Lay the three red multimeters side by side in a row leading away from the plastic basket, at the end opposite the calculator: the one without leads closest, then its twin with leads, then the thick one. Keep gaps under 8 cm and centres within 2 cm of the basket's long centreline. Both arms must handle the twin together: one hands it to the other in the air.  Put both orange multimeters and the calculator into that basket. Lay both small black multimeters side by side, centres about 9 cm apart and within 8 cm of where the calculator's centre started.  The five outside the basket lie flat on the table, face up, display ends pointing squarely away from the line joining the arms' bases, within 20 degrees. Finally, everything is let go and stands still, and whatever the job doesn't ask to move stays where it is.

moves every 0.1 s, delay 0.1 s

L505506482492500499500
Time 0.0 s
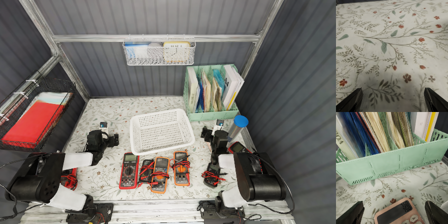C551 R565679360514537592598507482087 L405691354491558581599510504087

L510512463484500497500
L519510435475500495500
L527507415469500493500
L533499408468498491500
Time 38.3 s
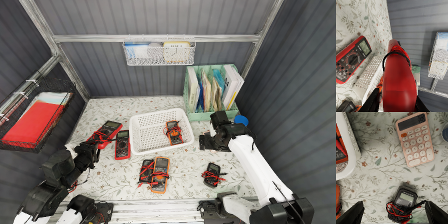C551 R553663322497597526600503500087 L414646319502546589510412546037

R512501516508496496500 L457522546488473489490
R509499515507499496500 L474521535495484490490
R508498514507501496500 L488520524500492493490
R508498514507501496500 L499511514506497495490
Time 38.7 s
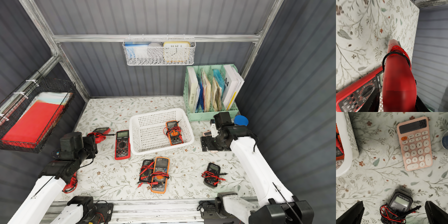C551 R554664322496596526600502504087 L402662329485565575494424565037

R508498514507501496500 L502508509507499495490
R508498514507501496500 L502508504503499496490
R508498514507501496500 L503508500500500496490
R508498513506501496500 L503507499499500496540
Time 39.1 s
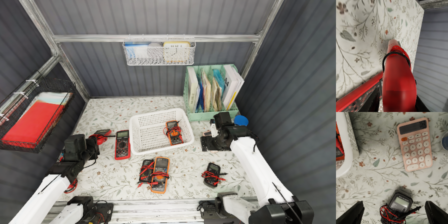C551 R554664323496596528600502505087 L402667329485565575493424565037

R506498510505501497500 L503507498498500496540
R505498507503501498500 L503507498498500496540
R503499504 L503511495496500496512
R501499501 L504520490494500496508
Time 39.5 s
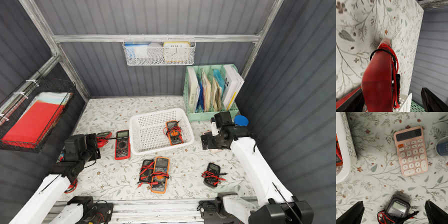C551 R555663326499595532600500504087 L402667329485564576493423563084

R500500500 L504528484491500496500
L505537479491500496500
L506539477492500495500
L507541478494500495500
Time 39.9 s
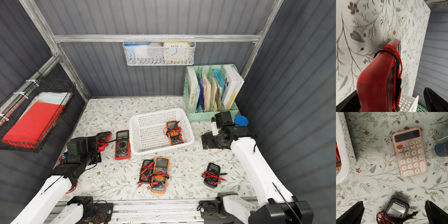C551 R556663326499595532600499504087 L402675325485568572492427568086

L507540482496500496500
L507535487498500496500
L506529491499500496500
L506516489501499496500
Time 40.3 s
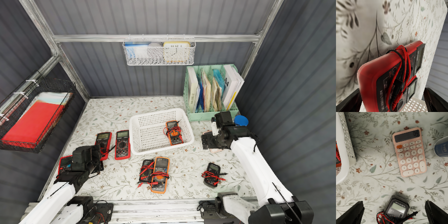C551 R556663326499595532600499504087 L402687320485571569492429570086

L507509483500499497500
L508506472498500497500
L507506463494499498500
L504511460490498498500
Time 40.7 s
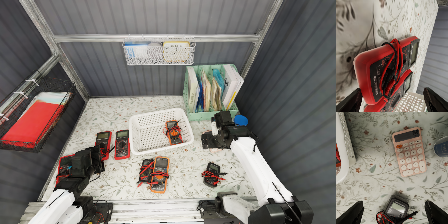C551 R556663326499595532600499504087 L405681318487561578492421561086

L503517460486498498500
L500523467484497499500
L499521475486498499500
L499517482488498499500
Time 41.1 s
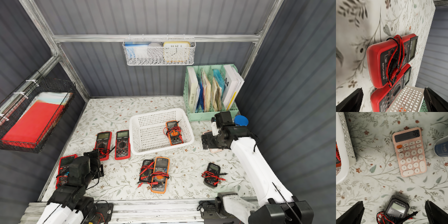C551 R556663326499595532600499504087 L406682312488564576491423563086

L499512486491498499500
L500510488492498499500
L499509489493498499500
L500508491494499499500
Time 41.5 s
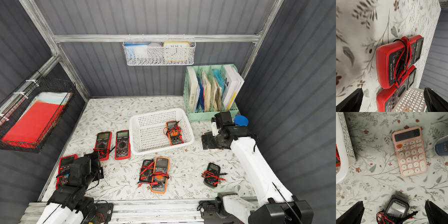C551 R556663325499595532600499504087 L406683310487567574490425566086

L499507492495500499500
L500505494496500500500
L501503497
hold
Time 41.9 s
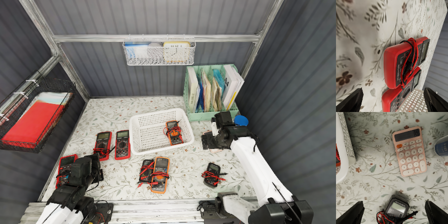C551 R556663326499595532600499504087 L406685308487570570489428569086

hold
hold
R504505505503497500500 L502494498497503500500
R508509510507494500500 L503487496495505501500
R520526509508491499500 L509483498491517502500
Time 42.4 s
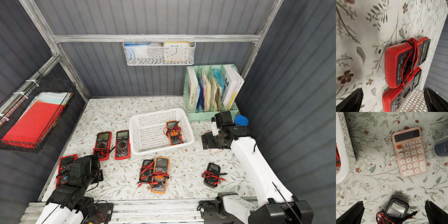C551 R557664327499594533600499504087 L406682308488571570490429570086

R528541506509487499500 L514485500487529504500
R533551502507487499500 L515489501481544508500
R534554503506486499500 L518490502478557511500
R526545507506489499500 L515490504478562516500
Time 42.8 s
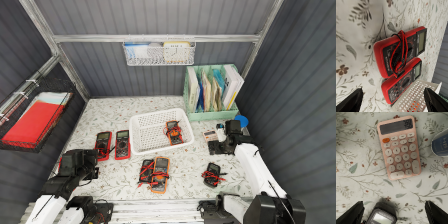C551 R569679324498594533600499509087 L406675310501581559513442580086

R519539508505492499500 L512490503479563519500
R508526511504495500500 L509491503482562523500
R502519513504497501500 L504491503484561525500
R499512508502498501500 L503490505489560528500
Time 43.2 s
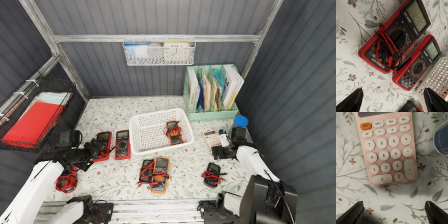C551 R574690326497594533599498513087 L407671315511593536566466567086

R497509501500498502500 L502489507492560530500
R496506498 L502489507497555530500
R496506497 L500488509501549528500
R496506497 L500490506503535520500
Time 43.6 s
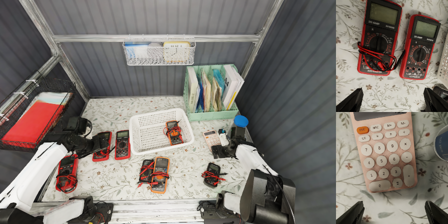C551 R574691327497594533599498513087 L409665320503595530597490522086

R496505497 L500492504503524514500
R496505497 L500496501502514508500
R496505497 L499499500501508505500
R497505497 L499499499500505503500
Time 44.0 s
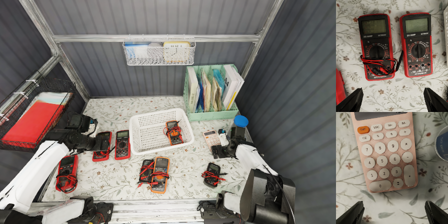C551 R574691327496594533599499514087 L409664322500595532600499504086

R498504498 L499499499500503502500
R499502499
hold
hold
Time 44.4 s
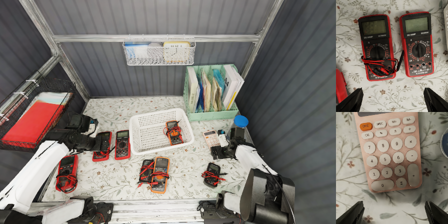C551 R573692326495594533599500515087 L409663322499595532600500502086

hold
hold
hold
hold
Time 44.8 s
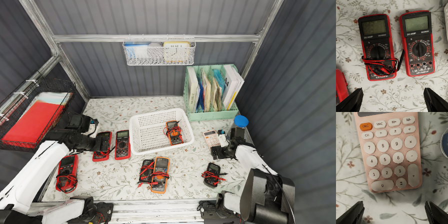C551 R573692326495594533599500515087 L409664322499595532600501501086

R500504505502499499500
R501508511504498498500
R500512512503499499500
R499511512
R499505513
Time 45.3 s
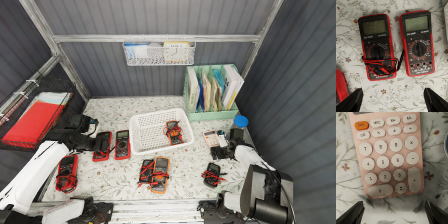C551 R573696328495594534599500515087 L409663321499595532600501501086

R498499515
R499497512
R501495511502499499500
R503495510
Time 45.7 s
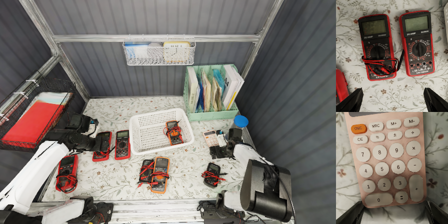C551 R573697330495594534599500516087 L409663321499595532600501501086

R505495509
R505495509501498499500
R504495508501497499500
R502496507500496499500
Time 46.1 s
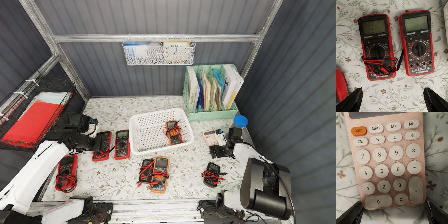C551 R573697331494594534598500518087 L409663321499595532600501501086

R500497506500494499500
R499498505499495499500
R499498505498496500500
R499498503
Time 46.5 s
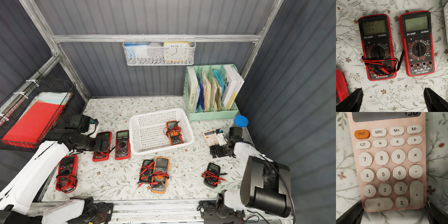C551 R573697332493594534598499521087 L409663321499595532600501501086

R499498503
R499498501
R499498501
R499498501
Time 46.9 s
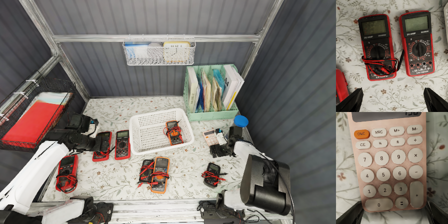C551 R573697332493594534598500522087 L409663321499595532600501501086

R499498501
hold
hold
hold
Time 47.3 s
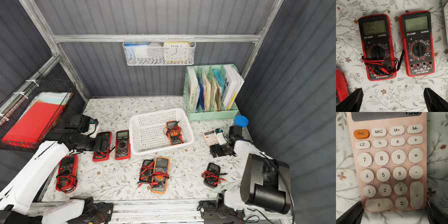C551 R573697332492594532597500523087 L409663321499595532600501501086

R500499502
R501499502
R501499502
R501499502
R501499502
hold
R500499501501500499460
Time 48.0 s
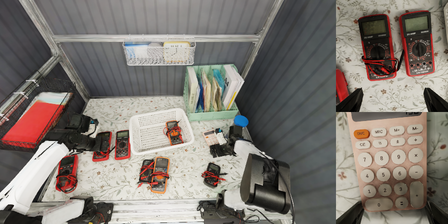C551 R573697332492594532597500523087 L409663321499595532600501501086

R500499501501500499460
R500500501501500500460
R500500501501500500460
R500499501501500499460
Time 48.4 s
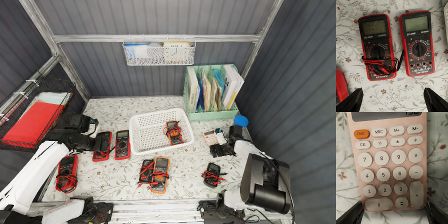C551 R573697332492594532597500523086 L409663321499595532600501501086

R500487500
R499475499502500500490
R493459498502502501490
R487446498502504503490
R471436498502507505490
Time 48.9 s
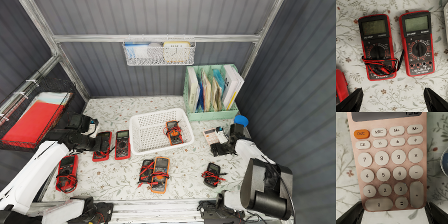C551 R572687333493593535597499523086 L409663321499595532600501501086

R460433496500511507490
R449434495500513507490
R446437496500515506490
R440454498497514503490
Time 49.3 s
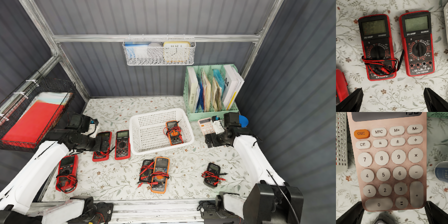C551 R555665336490591540598502521086 L409663321499595532600501501086

R435469502495514500490
R429487503492513498490
R427499504491512497490
R427509503491511496490
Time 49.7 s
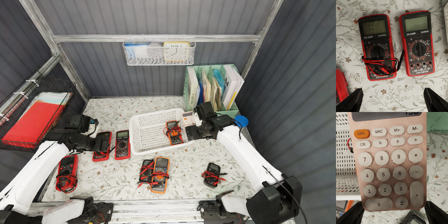C551 R528657337489593535598503521086 L409663321499595532600501501086

R428512504493509496490
R428517507493507496490
R428521508492504496490
R433527515497505498490
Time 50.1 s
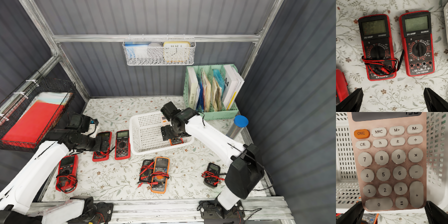C551 R499663338492596526598502522086 L409663321499595532600501501086

R438531520501505500490
R459543519505508501490
R473551521508510502490
R490548516508510501490
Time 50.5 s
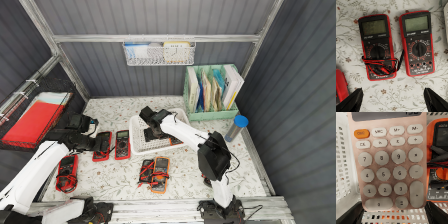C551 R482676341492597525598502521086 L409663321499595532600501501086

R499544511506508500490
R502534508504505499490
R502527506503504499490
R503520504502503498490
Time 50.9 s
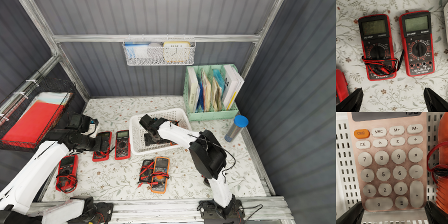C551 R482688341494596527599502517086 L409663321499595532600501501086

R506519502501503497490
R508515500500503496490
R508512499499503496490
R507509499499503496490
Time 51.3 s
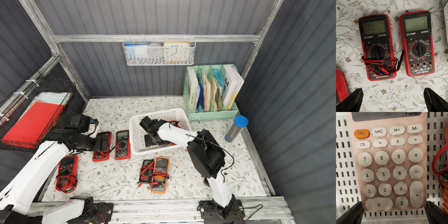C551 R482691341494596526599502517086 L409663321499595532600501501086

R507508499500502496490
R507507500500502496490
R507507500500502497490
R507507500500502497490
R507507500500502496490
R507507500500502497490
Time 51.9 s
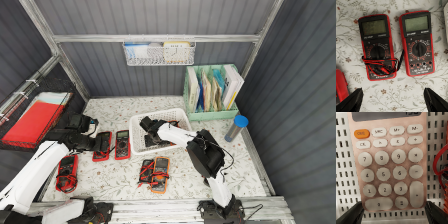C551 R482691342495596526599501516086 L409663321499595532600501501086

R506506499500502497490
R505504499
R503501500
R502501499
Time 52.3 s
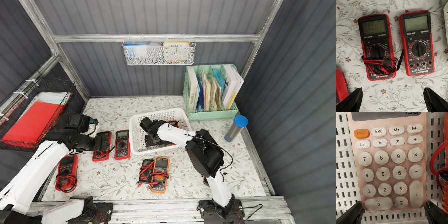C551 R483692342497596527599499515086 L409663321499595532600501501086

hold
hold
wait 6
R500501499499500500514
hold
